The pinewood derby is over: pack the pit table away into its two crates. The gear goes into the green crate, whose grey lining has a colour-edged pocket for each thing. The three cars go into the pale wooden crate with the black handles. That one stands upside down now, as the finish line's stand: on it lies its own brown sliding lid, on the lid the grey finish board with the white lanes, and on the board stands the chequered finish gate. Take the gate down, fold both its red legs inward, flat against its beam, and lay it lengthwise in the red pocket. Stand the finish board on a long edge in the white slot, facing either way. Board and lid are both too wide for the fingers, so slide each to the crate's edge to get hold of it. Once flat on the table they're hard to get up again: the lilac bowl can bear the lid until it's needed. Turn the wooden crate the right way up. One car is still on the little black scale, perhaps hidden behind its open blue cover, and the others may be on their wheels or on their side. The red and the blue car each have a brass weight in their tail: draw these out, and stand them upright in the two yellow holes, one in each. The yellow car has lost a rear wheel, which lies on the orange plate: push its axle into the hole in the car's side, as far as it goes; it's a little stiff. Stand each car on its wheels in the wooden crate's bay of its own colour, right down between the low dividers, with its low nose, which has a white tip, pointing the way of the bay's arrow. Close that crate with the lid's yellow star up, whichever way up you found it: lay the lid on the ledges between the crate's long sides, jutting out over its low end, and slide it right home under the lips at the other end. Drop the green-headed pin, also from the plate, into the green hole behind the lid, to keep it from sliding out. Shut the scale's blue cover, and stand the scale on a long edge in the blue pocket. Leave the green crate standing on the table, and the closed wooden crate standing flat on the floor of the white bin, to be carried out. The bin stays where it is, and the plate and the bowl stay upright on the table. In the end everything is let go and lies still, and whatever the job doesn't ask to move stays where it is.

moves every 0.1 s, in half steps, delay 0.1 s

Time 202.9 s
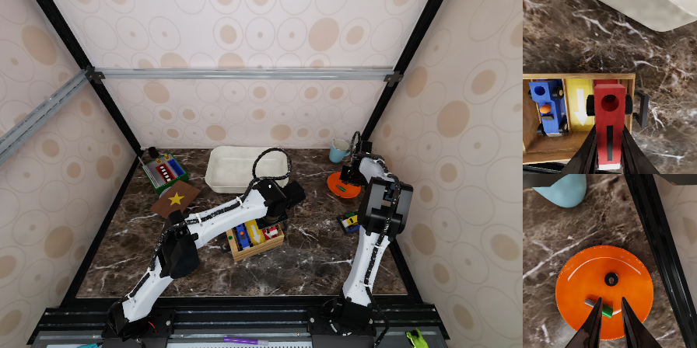C550 R598689397513593535594499467026 L506675340496596528593493536026

R507486521511500497500
R505490518509500496500
R504492514507500498500
R502494507
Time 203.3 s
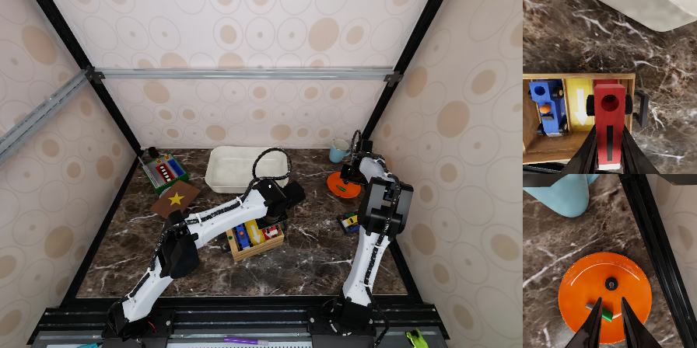C550 R598687399514591539594499467026 L506675340496596528593493536026

R501498502
hold
hold
hold
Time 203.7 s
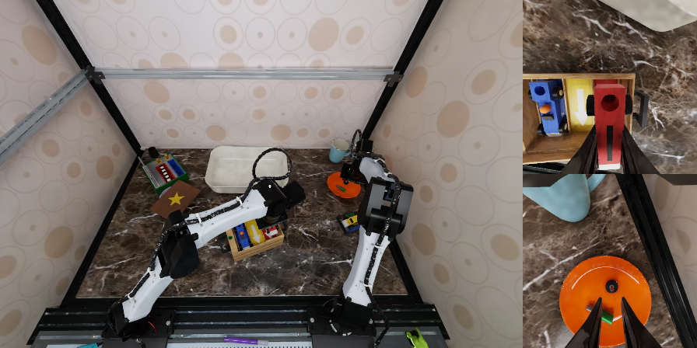C550 R599687400515590540594499467026 L506675340496596528593493536026

hold
R501510502 L498510499
R502522507 L496522499498500501490
R505532512 L496532501
R506538514 L501530502
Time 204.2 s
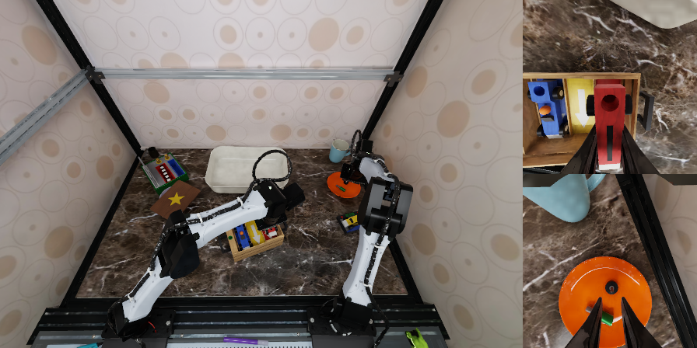C550 R599688400515590540594499467026 L505677340494596527593495537026

R504530514 L505532504
R504516514 L509530505
R503502511 L511528505
R503496511 L511524505
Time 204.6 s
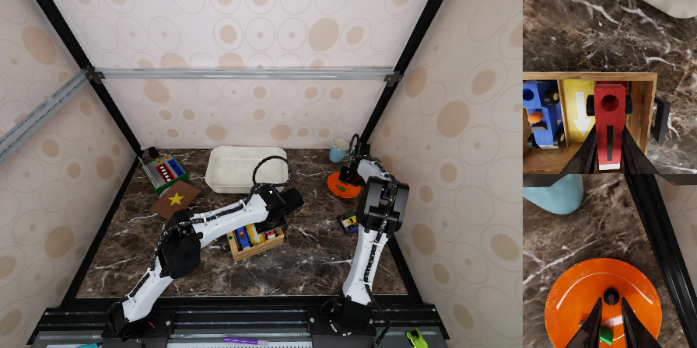C550 R599693401514591539594499467026 L505683339493596527593496537026

R502498509 L509522505
R502500507 L507516504
R501500504 L507510504
R501502504 L505506504
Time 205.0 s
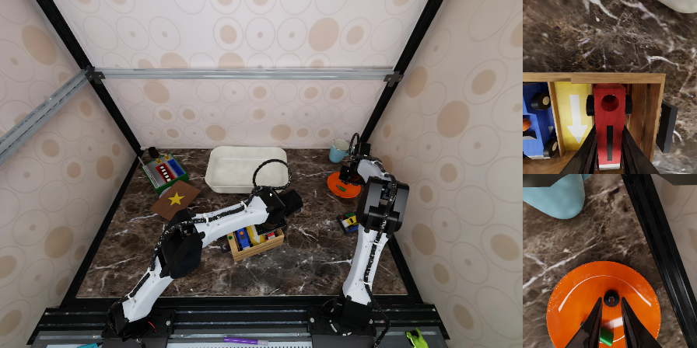C550 R600693402515591540594499467026 L505685340494596527593495537026

L503504503
L502510501
L502516501
L502514501
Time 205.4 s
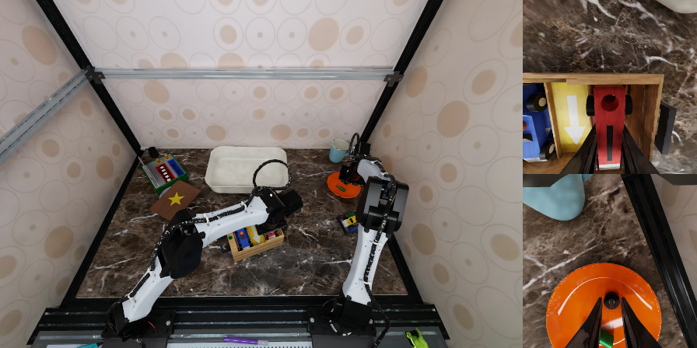C550 R600693402515591540594499467026 L505686340495596528593495536026

L504514501
L506516502
L504514501
L502510501
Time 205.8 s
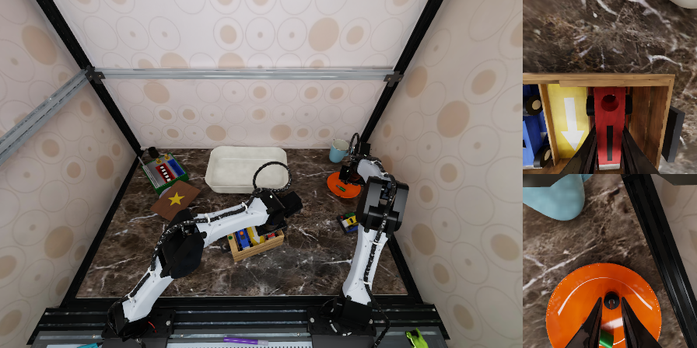C550 R600693403515591540594499467026 L505688340495596528593495536026

L502504501
hold
hold
hold
R500500500500502500474 L502502501498500499514
